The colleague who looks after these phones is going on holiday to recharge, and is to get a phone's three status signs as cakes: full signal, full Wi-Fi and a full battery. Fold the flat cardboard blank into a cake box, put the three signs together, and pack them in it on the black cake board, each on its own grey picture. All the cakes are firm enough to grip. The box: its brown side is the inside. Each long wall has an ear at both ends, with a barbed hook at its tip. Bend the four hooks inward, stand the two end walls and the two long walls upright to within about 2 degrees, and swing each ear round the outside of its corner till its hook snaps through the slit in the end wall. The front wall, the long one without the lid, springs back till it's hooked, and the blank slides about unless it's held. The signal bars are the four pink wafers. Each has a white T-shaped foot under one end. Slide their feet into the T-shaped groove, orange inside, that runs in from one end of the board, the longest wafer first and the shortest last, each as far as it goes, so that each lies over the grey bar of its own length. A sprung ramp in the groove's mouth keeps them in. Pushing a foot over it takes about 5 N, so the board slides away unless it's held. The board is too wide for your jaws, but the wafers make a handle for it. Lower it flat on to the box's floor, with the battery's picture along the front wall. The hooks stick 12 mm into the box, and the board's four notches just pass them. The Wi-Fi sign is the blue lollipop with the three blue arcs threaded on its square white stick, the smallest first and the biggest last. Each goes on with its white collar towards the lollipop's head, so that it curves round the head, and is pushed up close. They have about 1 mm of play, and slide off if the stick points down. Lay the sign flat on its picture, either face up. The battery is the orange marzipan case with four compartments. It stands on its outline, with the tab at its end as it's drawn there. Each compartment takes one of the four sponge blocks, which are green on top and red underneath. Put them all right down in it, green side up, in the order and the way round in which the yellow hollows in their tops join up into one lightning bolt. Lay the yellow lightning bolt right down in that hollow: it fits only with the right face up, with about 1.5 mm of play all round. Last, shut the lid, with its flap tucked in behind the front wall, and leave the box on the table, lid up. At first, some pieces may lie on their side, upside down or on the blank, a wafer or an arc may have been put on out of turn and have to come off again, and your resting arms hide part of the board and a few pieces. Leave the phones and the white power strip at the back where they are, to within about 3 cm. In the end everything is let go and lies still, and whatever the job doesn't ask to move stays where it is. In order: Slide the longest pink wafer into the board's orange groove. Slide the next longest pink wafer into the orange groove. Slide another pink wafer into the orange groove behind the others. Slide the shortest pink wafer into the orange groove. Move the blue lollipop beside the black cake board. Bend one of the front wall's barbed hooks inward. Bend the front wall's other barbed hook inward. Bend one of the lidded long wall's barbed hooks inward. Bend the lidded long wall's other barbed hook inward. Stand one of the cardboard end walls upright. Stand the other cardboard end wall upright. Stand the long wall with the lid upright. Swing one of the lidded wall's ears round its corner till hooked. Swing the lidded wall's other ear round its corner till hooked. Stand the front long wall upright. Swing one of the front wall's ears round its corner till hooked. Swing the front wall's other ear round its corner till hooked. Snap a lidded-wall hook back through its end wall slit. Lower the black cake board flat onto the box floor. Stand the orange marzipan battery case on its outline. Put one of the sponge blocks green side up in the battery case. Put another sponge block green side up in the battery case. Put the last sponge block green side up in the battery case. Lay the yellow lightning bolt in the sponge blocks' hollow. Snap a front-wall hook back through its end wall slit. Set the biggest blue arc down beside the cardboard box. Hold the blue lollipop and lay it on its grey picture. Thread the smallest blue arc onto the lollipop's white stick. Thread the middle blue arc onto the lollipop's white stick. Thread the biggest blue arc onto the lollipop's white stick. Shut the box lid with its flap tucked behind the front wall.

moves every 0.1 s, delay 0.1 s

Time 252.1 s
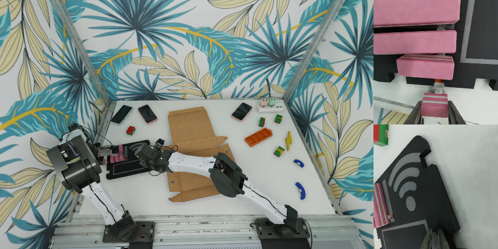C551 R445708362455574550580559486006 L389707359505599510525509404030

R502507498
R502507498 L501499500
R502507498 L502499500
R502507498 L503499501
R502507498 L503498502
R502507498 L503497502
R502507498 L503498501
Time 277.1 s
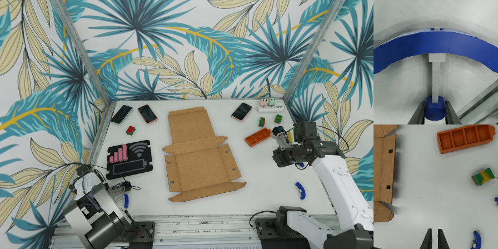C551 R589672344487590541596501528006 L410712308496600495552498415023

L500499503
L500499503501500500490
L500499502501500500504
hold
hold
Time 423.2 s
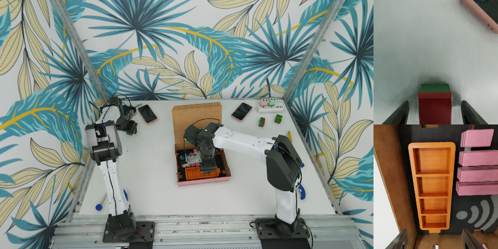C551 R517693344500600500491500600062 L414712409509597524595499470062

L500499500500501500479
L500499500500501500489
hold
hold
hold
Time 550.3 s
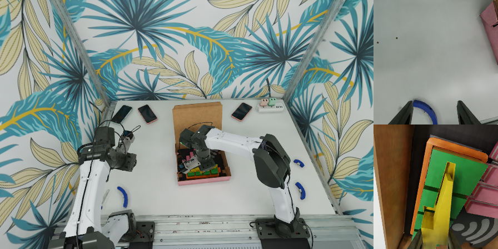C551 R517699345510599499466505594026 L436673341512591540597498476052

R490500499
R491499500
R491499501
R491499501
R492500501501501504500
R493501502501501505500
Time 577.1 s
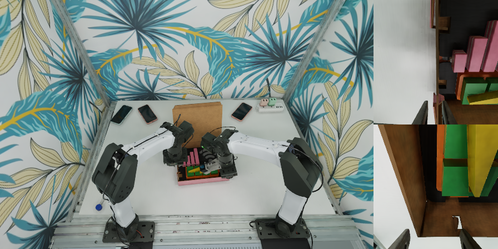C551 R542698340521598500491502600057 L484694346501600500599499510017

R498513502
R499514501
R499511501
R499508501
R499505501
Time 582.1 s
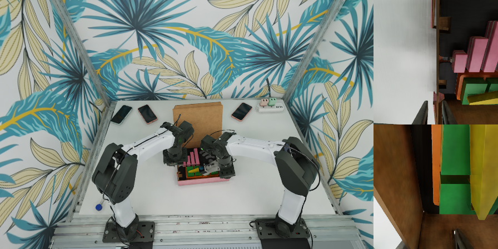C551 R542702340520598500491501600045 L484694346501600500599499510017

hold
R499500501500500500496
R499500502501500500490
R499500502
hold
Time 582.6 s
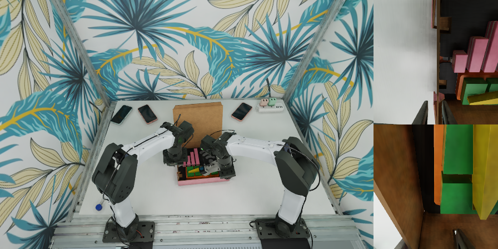C551 R542702340520598500491502600047 L484694346501600500599499510017

hold
hold
R499500501501501501509
R499500501501501501509
hold
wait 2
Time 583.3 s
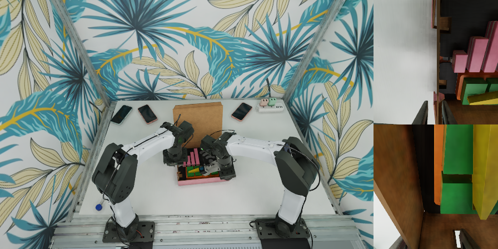C551 R542702340520598500491502600056 L484694346501600500599499510017

hold
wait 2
R500491500
R500482500
R501475499
R500470500
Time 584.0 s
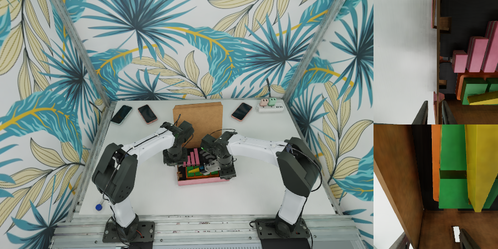C551 R541700340519598501492501600056 L484694346501600500599499510017

R501478498
R503488497
R504496496498500497500
R503498498498500498500
R501498499
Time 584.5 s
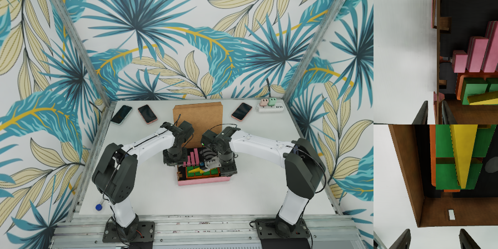C551 R541694340518598502492500600056 L484694346501600500599499510017

hold
hold
hold
hold
R500502500
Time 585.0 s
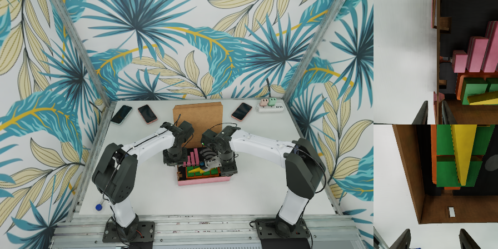C551 R542693340519598501492501600056 L484694346501600500599499510017

R500502500
R500502500
R500502500
R500502500
R500502500
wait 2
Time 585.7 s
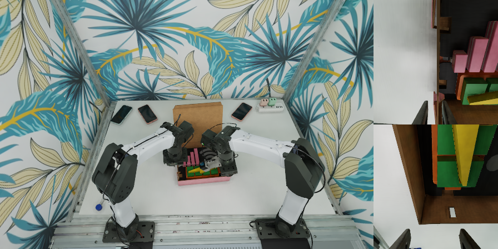C551 R542693340520598500492501600056 L484694346501600500599499510017

hold
R503490500501502501500 L495491498500498500500
R506479500501505502500 L491482497500496500500
R516476500504513506500 L474485491500490499500
R526476501507522510500 L458489487501483499500
R538477499510530514500 L439497479501476499508
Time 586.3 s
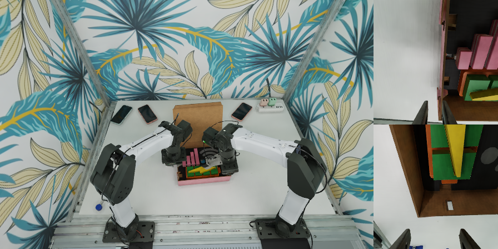C551 R544690341518598501498499600056 L480692344501600499599499515017

R542481498511536516500 L431504475501472500508
R542484500512539519500 L428508475501470500510
R540485502513541520500 L429508477502470499506
R541484503514543522500 L430509479503471499508
R542483504515545522500 L430509478503472499505
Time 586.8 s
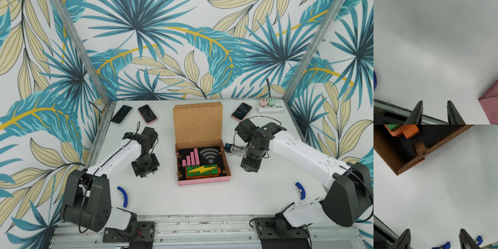C551 R565681341502599510546490588056 L451694334501600498585501552030

R544482506517547523500 L431510478503474500507
R545482507517547524500 L432510478503476500505
R539483507516542522500 L450518484503485500500
R533485508515536520500 L466526490503492500500
R515491508511521515500 L486522497
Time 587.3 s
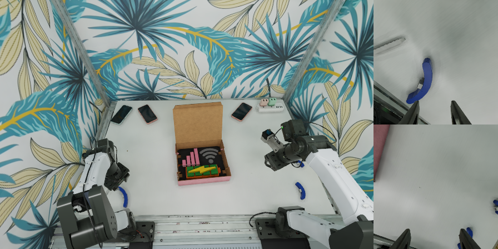C551 R587674342492594532591494540056 L423699323501600499556500583037

R502495507508510510500 L494513502503503501500
R494498507505502506500 L497505505503503501500
R493499506505500504500 L498503504503502501500
R495499506505500503500 L499503501
R496499505505500502500 L499503500
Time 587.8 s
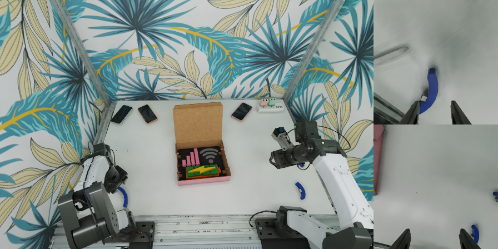C551 R590673342489592538596501527056 L421702323501600500557499582037

R497498505504500502500 L500503499
R498497504503500501500
R499499503
R499500501
hold
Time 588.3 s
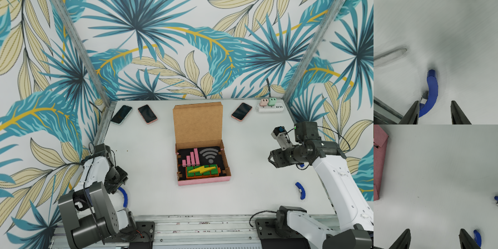C551 R589672344487590541596502526056 L421703323501600501558499581037

hold
hold
hold
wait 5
L500507499
L499515498499499500500
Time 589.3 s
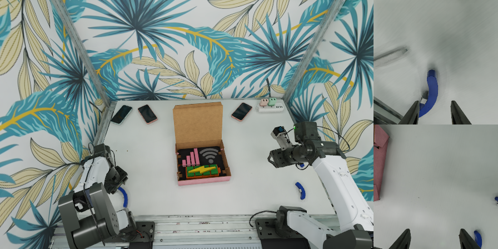C551 R589672344487590541596502527056 L421703323501600501558498581037

L499519499
L498520502
L497517504
L497516504
L498510504
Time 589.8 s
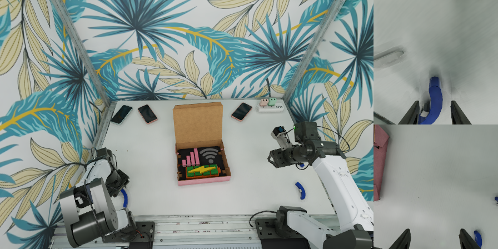C551 R589672344487590541596502527056 L421710322501600500557499582037

L498506504
L498503504
L499503502
L499503501
L500503500
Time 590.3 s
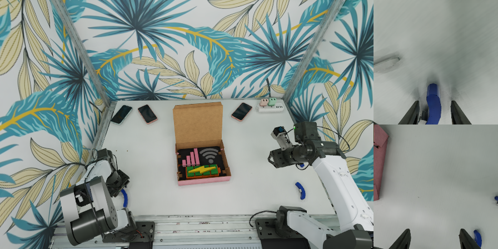C551 R589672344487590541596501526056 L421711323501600502557498582037

L500502500
hold
hold
hold
L500500500500500500485
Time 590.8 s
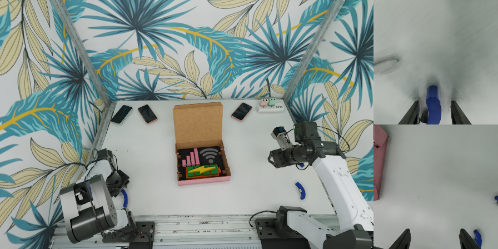C551 R589672344487590541596501526056 L421712323501600501557499582037

L500500501500500500485
L500500501500500500492
hold
hold
hold
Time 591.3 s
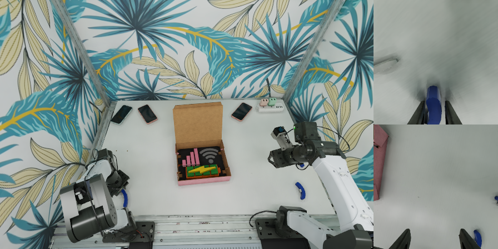C551 R589672344487590541596501526056 L421712323501600500557499582023

L500499501501500500485
L500499501501500500484
L500499501501500500492
L500499500501500500495
L500499500500500500495
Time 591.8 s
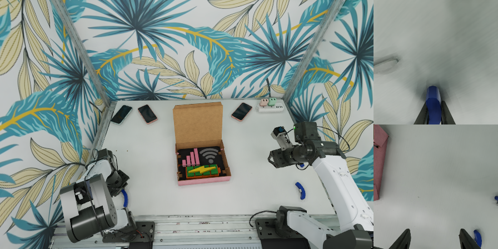C551 R589672344487590541596501526056 L421712323501600500557499582014

L500499500500500500495
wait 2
L501484500
L502469500
L521467500500505500490
L541474497499511500490
L564488489496516499490
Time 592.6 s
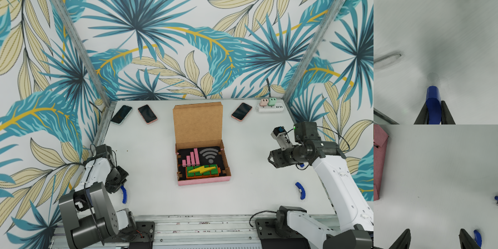C551 R589672344487590541596501526056 L423704325500600505561496579014

L571494485494516499490
L572497486495515500490
L571497488496513501490
L568496492497511501490
L568494498499511502490
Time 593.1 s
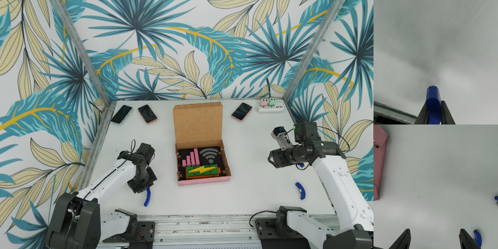C551 R589672344487590541596501526056 L455702322503600501585497553013

L549506500500506502490
L532518502500502502490
L512517503501497502490
L503511503501497502490
L499506501
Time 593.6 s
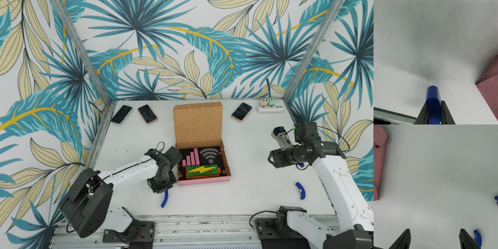C551 R589672344487590541596501526056 L472704322503600500590498544013

L497504501
L496504499
L496504499
L496504498
L497504499
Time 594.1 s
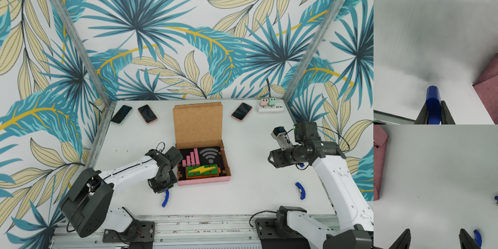C551 R589672344487590541596501526056 L472705322503600501589497545013

L498502499
hold
hold
hold
L500508500500501500490
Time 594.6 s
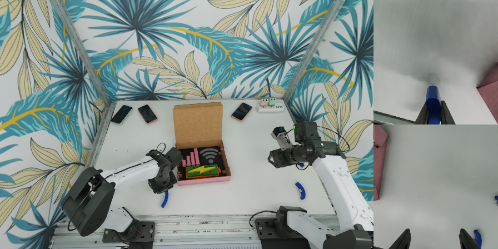C551 R589672344487590541596501526056 L472705322501600501589499545013

L500517500501502500490
L499520500
L501517502
L504508505503502498490
L504503506503502498490
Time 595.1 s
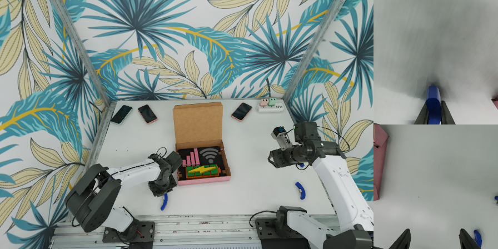C551 R589672344487590541596501526056 L471711321499600500589501545013

L503500504
L502500503
hold
hold
hold
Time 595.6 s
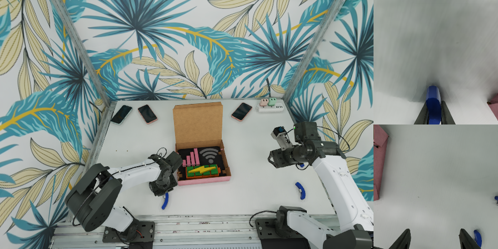C551 R589672344487590541596501526056 L471712322501600502590499545013

L501500501500501500514
L501500501500501500512
L501500500500500500510
L500499500
hold
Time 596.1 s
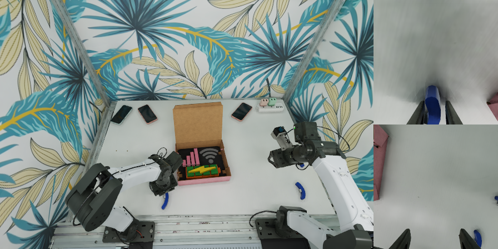C551 R589672344487590541596501526056 L472712322501600502590499543024

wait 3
L500490500
L500481500
L500473500
L501468501
L493466497500501499500
L485466493498503500500
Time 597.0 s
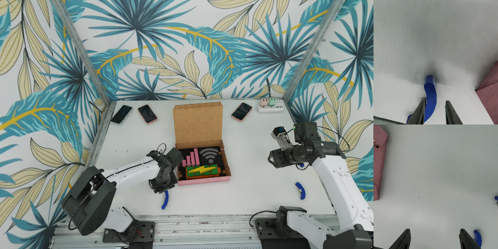C551 R589672344487590541596501526056 L472705323501600503590498543024

L461476486497509499505
L442486482496515497505
L426495475497522496508
L423500468497529495506
L426501468501534495508
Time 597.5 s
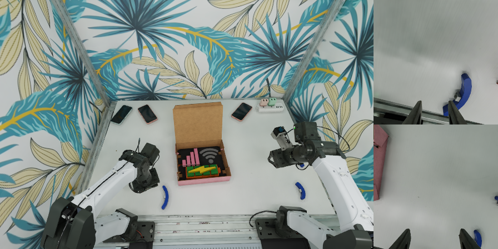C551 R589672344487590541596501526056 L452698320503600504592496538032

L429500471504538494505
L431500473507542495508
L426500476510544497506
L420500476514546500508
L412499478517548504505
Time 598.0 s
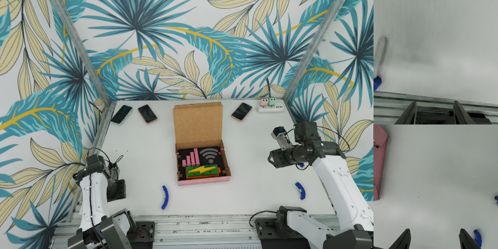C551 R589672344487590541596501526056 L425698311505600505598494521043

L422507486518544506500
L431515494519539509500
L453513501517532509500
L475506510513524508500
L490499515511517506500
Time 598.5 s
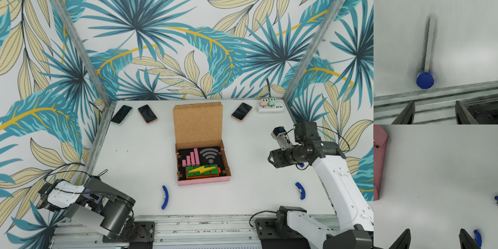C551 R589672344487590541596501526056 L401703301508599510599493487048

L496498513509509503500
L498498511507505501500
L500498510507503500500
L501498508505501500500
L501498505504500500500
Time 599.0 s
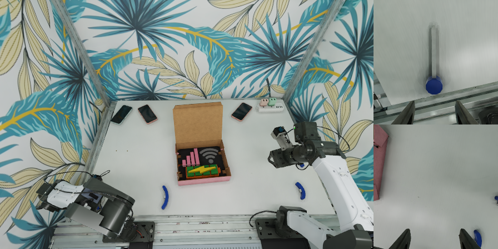C551 R589672344487590541596501526056 L399703303506599515597498476048

L501499503
hold
hold
hold
hold
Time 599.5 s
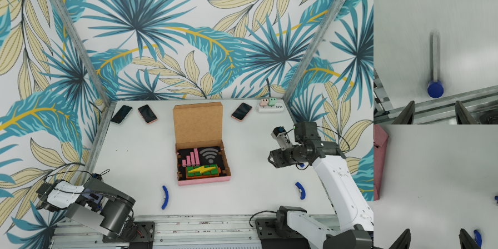C551 R589672344487590541596501526056 L399703305506598518597499475048

hold
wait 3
L500508500
L500516500
L499520500
L497520501
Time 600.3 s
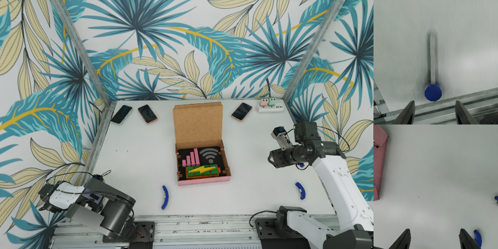C551 R589672344487590541596501526056 L400705304506598518597498475048

L495517502
L495515503
L496510502
L497506502
L497503501
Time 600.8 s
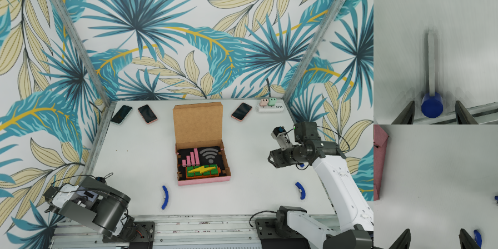C551 R589672344487590541596501526056 L400711305506598518597499475048

L499503500
L500503500
L500503499
L500502499
hold
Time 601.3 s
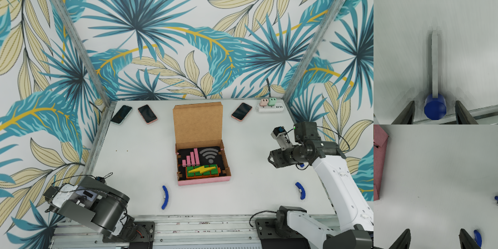C551 R589672344487590541596501526056 L399711305505598519597499476048

hold
hold
hold
R524512505498515501505 L499500500499500500485
R548525511495531501505 L500500500499500500485
R568535516493543502507 L499499500499500500475
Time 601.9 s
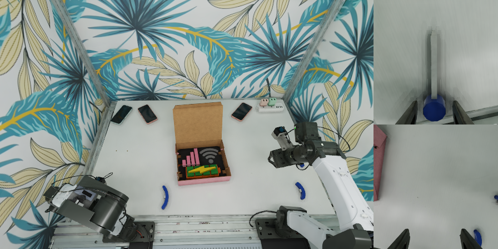C551 R592673344489591541598502520059 L399712305506598518597498476038

R573537520493548502505 L499499499500500501482
R573536522494548501507 L499499499500500501491
R572533522496548500500 L499499500500500501494
R570528522498547499506 L500483501500500501494
R570523523499546498500 L500467501500500501494
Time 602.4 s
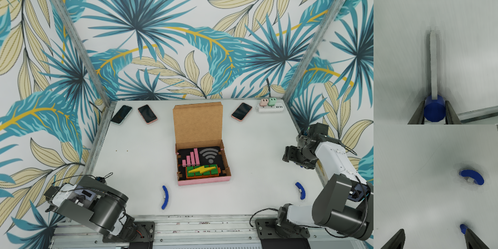C551 R618691349506596526592505461070 L399711305507598518597498476023

R557523521501536497500 L512457512502500500504
R544527516501528496500 L526456523505500498500
R526519509501517497500 L547460533506499494500
R517509507502510497500 L557460539508497491500
R511501504502506497500 L560457545510495491500
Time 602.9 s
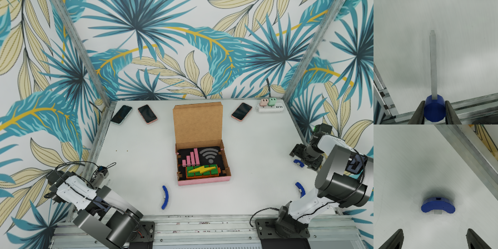C551 R634702354515597519572503431073 L405697313503598522595504470023

R509500502501504497500 L558455547511492491500
R508500499500503498500 L556455547511490490500
R507501498499503498500 L553455548511488490500
R506501498 L544460543510488491500
R504501499 L535465537508488493500
